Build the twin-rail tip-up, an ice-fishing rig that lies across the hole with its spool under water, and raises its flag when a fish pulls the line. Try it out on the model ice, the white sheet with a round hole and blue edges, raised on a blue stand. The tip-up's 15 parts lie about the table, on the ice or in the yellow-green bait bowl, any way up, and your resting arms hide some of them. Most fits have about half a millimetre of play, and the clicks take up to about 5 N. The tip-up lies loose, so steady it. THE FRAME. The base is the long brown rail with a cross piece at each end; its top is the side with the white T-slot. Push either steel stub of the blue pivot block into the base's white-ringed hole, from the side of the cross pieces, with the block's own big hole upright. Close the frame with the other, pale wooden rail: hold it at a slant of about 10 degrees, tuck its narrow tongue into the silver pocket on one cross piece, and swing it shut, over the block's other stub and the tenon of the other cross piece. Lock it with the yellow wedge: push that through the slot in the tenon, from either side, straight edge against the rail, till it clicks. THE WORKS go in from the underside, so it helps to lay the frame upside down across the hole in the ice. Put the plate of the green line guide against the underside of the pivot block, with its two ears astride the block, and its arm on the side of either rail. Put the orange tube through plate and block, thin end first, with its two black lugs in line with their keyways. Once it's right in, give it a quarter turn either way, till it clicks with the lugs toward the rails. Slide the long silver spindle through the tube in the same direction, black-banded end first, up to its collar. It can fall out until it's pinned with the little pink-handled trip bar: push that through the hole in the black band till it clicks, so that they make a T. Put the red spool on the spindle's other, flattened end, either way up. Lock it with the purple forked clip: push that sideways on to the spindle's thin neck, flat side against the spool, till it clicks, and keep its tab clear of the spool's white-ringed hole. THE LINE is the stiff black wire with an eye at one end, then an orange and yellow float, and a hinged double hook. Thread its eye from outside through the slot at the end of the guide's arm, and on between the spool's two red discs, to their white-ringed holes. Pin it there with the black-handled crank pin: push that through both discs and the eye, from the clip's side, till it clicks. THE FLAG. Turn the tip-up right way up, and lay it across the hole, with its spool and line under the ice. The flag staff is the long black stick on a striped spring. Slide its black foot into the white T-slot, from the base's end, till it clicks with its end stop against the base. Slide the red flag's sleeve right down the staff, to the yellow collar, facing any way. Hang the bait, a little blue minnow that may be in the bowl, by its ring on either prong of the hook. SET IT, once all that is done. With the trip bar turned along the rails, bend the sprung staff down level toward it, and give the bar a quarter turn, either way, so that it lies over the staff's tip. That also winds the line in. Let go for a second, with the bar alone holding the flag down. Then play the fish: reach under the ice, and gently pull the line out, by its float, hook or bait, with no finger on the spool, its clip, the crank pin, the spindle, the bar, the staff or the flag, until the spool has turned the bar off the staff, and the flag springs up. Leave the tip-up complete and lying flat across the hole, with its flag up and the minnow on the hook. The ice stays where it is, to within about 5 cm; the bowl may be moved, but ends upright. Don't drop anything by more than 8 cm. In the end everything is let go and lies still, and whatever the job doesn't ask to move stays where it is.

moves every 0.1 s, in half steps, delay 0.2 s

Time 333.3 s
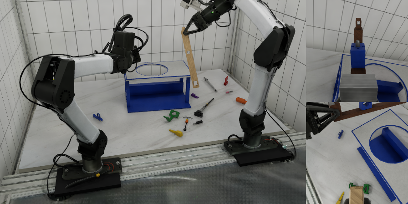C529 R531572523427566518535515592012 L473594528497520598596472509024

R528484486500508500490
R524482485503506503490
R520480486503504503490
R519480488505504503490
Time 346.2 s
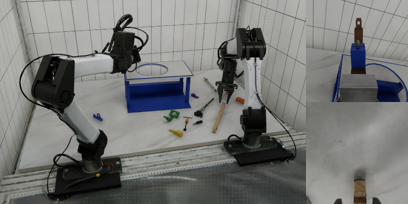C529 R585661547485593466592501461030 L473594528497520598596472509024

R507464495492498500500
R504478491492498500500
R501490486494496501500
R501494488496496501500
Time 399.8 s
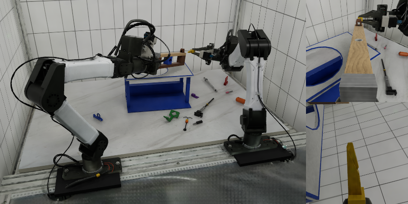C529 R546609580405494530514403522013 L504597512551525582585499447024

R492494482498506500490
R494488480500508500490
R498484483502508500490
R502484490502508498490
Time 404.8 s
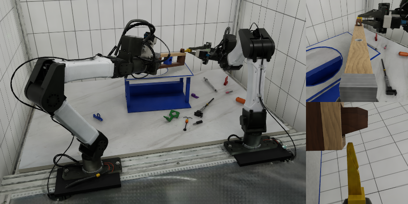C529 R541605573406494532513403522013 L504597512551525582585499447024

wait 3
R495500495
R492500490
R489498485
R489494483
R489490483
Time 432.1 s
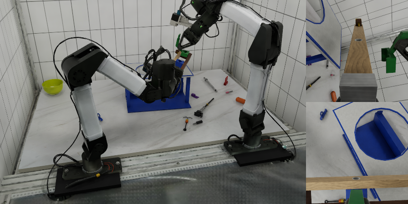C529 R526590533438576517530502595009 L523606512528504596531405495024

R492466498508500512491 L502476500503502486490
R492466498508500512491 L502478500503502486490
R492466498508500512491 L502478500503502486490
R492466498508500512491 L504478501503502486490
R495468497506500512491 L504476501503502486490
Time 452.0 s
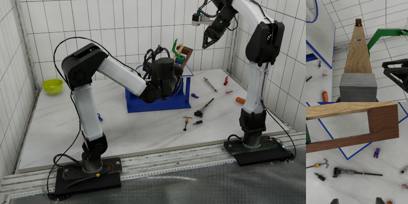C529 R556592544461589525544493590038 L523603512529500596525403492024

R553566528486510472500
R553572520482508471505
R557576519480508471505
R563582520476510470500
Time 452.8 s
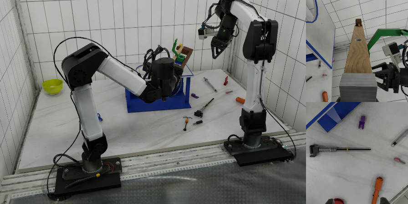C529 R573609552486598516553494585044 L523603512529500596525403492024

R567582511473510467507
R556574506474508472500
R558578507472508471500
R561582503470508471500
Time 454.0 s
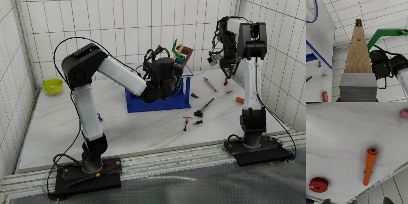C529 R595637558519597486562499578051 L523603512529500596525403492024

R539562511481506477500
R531548509486506480500
R528542504486504482500
R523530497487504485500
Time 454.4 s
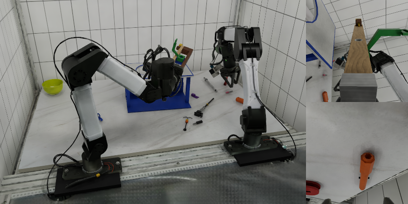C529 R599648561527593477564501576051 L523603512529500596525403492024

R522530495487502487500
R520528492487502487500
R520530494486502489500
R520530494486502489500
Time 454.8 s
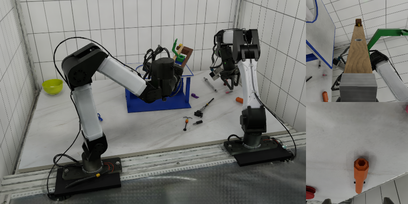C529 R601651563530592475565500576051 L523603512529500596525403492024

R520530492486502489500
R519530490486502489500
R519526490486502489500
R517522489486502489500
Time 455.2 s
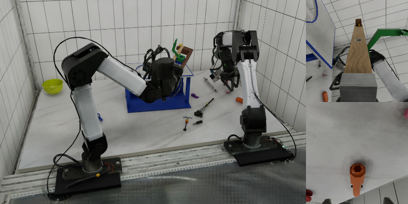C529 R602654564531591474565500576051 L523603512529500596525403492024

R515518487488502491500
R514514485488502491500
R514512483488502491500
R514512483488502491500
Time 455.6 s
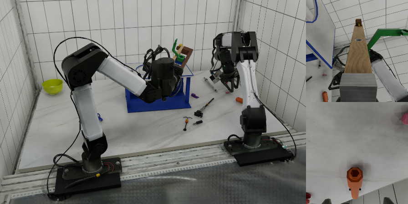C529 R602655565532591473566499575051 L523603512529500596525403492024

R514512483488502491500
R514512483487500493500
R514512483487500493500
R514512483487500493500
R512512482487500493500
R512512482487500493500
R510512482487500493500
R510510482487500493500
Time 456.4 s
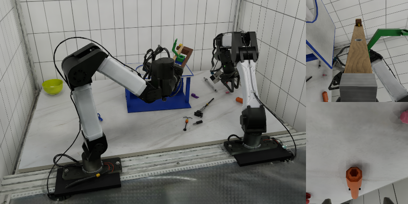C529 R602655565532591473566499575051 L523603512529500596525403492024

R510510482487500493500
R510510482489500493500
R508510483489500495500
R508510481489502495500
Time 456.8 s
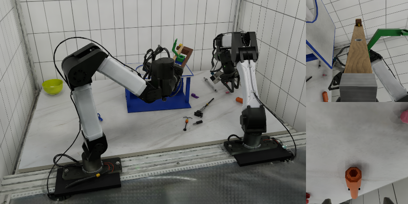C529 R603656565533590473566499575051 L523603512529500596525403492024

R508510483489502495500
R508510483489500495500
R508510483489500495500
R508510483489500495500
R508510483489500495500
R508510483489500495500
R508508483489500495500
R505506485491502496500
R503502488495502497500
R502498490
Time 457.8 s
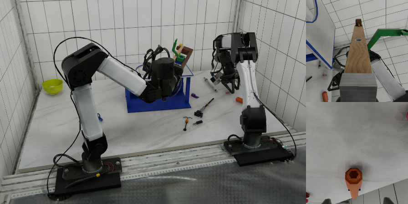C529 R603657564534589470566500575051 L523603512529500596525403492024

R502498492
R502498492
R505506489496500499485
R507512485496500499485
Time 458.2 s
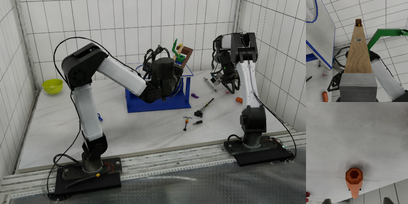C529 R603657564534589470566500575051 L523603512529500596525403492024

R510516484496502499492
R510516490
R509512496
R507512497502500498500
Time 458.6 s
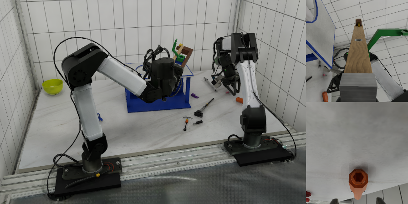C529 R604659561534588467567502574037 L523603512529500596525403492024

R507508497
R504502501
hold
R502496502
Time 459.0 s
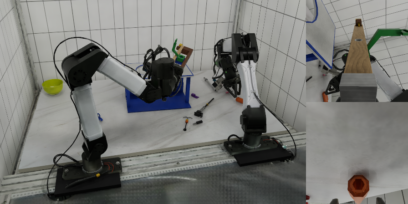C529 R606662560535587466567502574037 L523603512529500596525403492024

R502494502
R502494500
R500492500
R500492500
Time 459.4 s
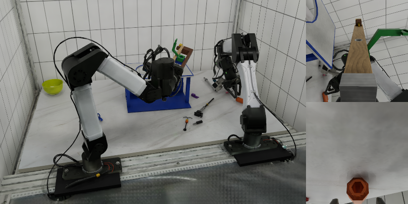C529 R606662560535587466567502574037 L523603512529500596525403492024

R500492500
R500492500
R500492500
R500490500
R500490502
R500490502
R500490502
R502490502
R500490502
R500490502
R500490502
R500490502
R500490502
R500490502
R500490502
R500490502
R500492502
R500496500
hold
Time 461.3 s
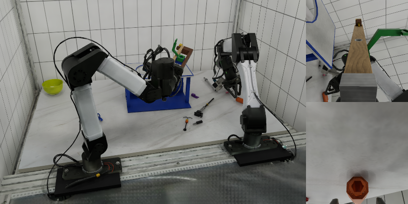C529 R606662560535588467567501574037 L523603512529500596525403492024

R505506497
R507514495
R507514495
R508514500
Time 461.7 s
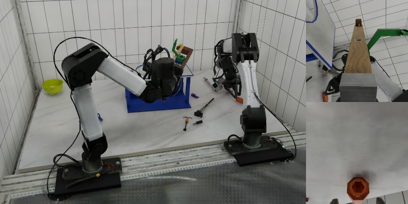C529 R606663559535587466568502574037 L523603512529500596525403492024

R508512502
R508512502
R506510499
R506510501
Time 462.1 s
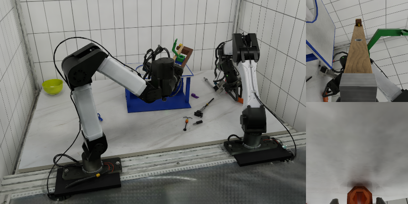C529 R607666558535587466568502573037 L523603512529500596525403492024

R506512499
R505506503
R503502503
R503500505
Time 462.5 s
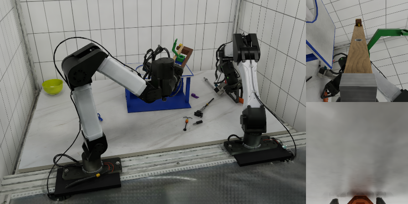C529 R608668557535587466568501574037 L523603512529500596525403492024

R501500504
hold
hold
R501500504
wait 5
R500498502500500500464
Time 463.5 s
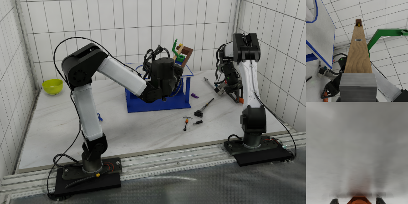C529 R608668558535587467567501574037 L523603512529500596525403492024

R500496500500500500464
R498496498498500500479
R498496498498500500478
R498496498498500500478
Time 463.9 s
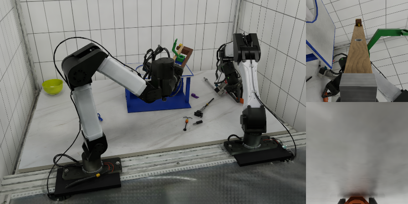C529 R609668558536587467567501574022 L523603512529500596525403492024

R497496497
R497496497
R498496498
R498498498
R498498498
R498496498
R498496498
R498498498
R498498498
R498498498
R498496498
R498496498
R498496498
R498496498
R498498498
R498498498
R498498498
R498496498
R498498498
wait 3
R498480500
R496462501
R491450504502500502490
R489444502
R480430498506500510490
R469418499511500517490
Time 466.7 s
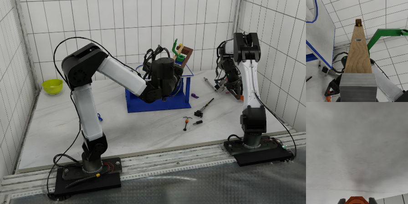C529 R609662560536588468567500574022 L523603512529500596525403492024

R451400497519496527490
R439386499525494534490
R429386496528490539490
R425390497530488541490
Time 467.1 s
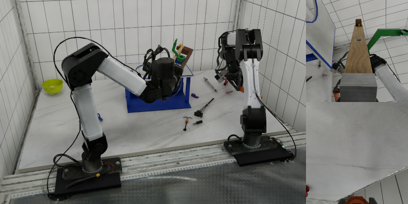C529 R605648560529593477567498574023 L523603512529500596525403492024

R424402499529486543490
R423412505529486543490
R422416509529484543490
R420416511531484544490
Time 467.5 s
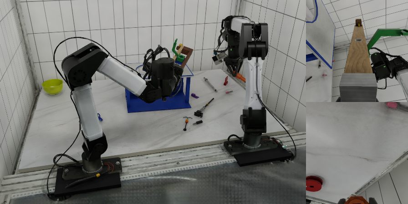C529 R597630560513599494564496576023 L523603512529500596525403492024

R418412510533482544490
R419406506535480545490
R415402504535480547490
R414400499535480547490
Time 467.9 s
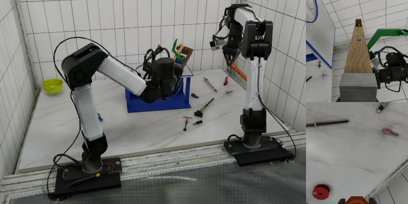C529 R588616561495599510560495580023 L523603512529500596525403492024

R409398494534478549490
R406398489532478548490
R405396483532476550490
R405394477529476552490
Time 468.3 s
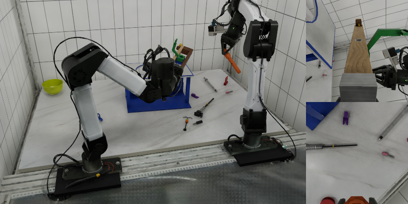C529 R580603559478595522556494582023 L523603512529500596525403492024

R405396468529476554490
R402394464527476555490
R399394457526478557490
R399394457523480561490
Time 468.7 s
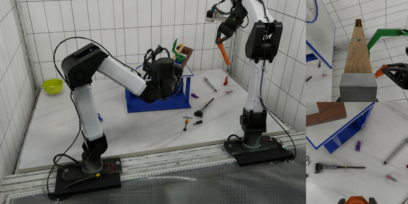C529 R568587552455583531549494587023 L523603512529500596525403492024

R399400455521480562490
R400408451517480563490
R405420456513480560490
R416428465512480554490
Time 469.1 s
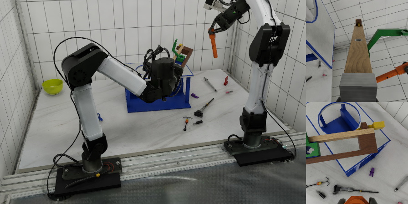C529 R556574541434567534544497590023 L523603512529500596525403492024

R430434476512482548490
R446448492512486538490
R451456497513488536490
R451462497513488534490
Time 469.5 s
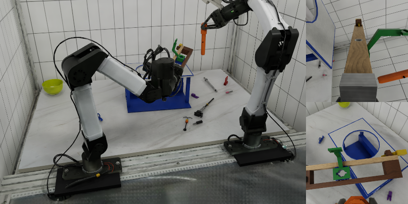C529 R548567533421553531538503592023 L523603512529500596525403492024

R452464495515486532490
R459460499516488528490
R463462502519490527490
R464468504519490525490
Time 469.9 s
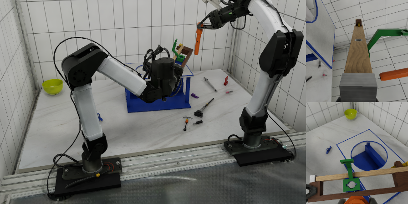C529 R543566531416545530536506593023 L523603512529500596525403492024

R465474502517490524490
R467472503519490525490
R467470501519488525490
R471468502518490520490
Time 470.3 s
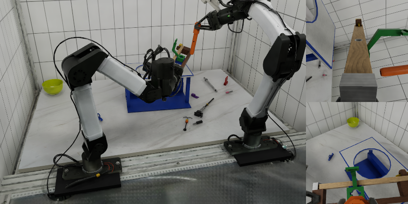C529 R541567530413538530535505594023 L523603512529500596525403492024

R475466503516490518490
R480470506513490513490
R482476506511492513490
R485478505510492510490
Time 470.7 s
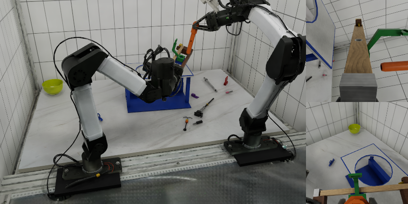C529 R539566529411534531534504594023 L523603512529500596525403492024

R485478505510492510490
R485480505510492510490
R485480505510492510490
R485480505510492510490
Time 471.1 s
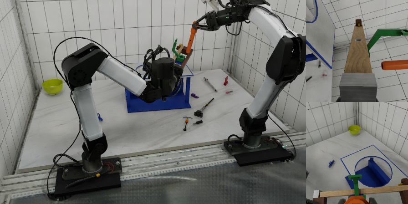C529 R539565529411533531534504594023 L523603512529500596525403492024

R485480503510492510490
R485480503510492508490
R487480503510492508490
R487480503510492508490
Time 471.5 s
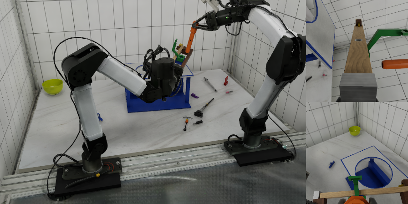C529 R539565530410532530533504594023 L523603512529500596525403492024

R487480503510494508490
R489482504511494507490
R489482504509494506490
R489484504509494506490
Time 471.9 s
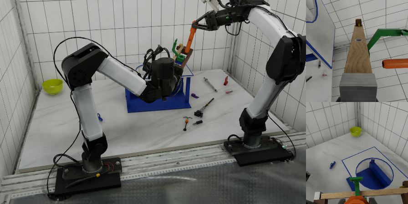C529 R538565529410532530533504594023 L523603512529500596525403492024

R489482504509494506490
R489482504509494506490
R489482504509494506490
R489482504509494506490
R489482504509494506490
R490484506509496506490
R492488506507498504490
R496494507
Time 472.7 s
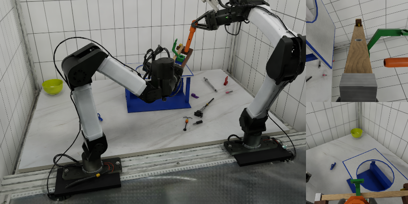C529 R538564529409529529531503595023 L523603512529500596525403492024

R497498505
R499500506
R499500506
R497508505
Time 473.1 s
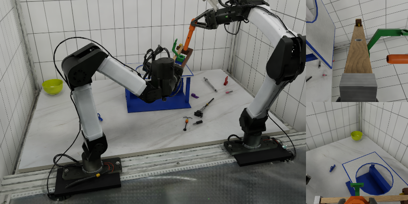C529 R537563529409528529530501595023 L523603512529500596525403492024

R494514507
R492520506
R495522505
R497518505
R499514504
R499508504
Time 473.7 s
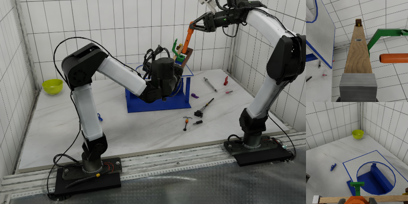C529 R536567530408529527529503596023 L523603512529500596525403492024

R499504504
hold
R501500504
R503500503
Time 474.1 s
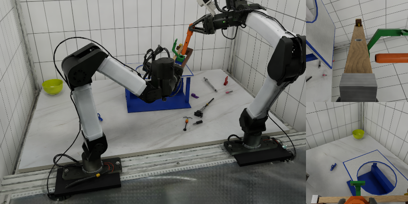C529 R535568530408528527529502596023 L523603512529500596525403492024

R503502503
R503502503
R503502505
R503502505
R503502505
R503504505
R505504505
R503502505
R503502505
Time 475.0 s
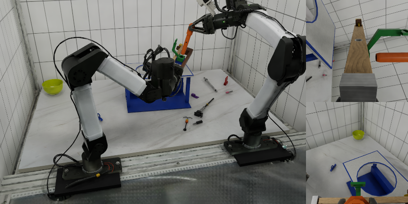C529 R535568530408528527529502596023 L523603512529500596525403492024

R503502505
R503502505
R503502505
R503502505
R503502503
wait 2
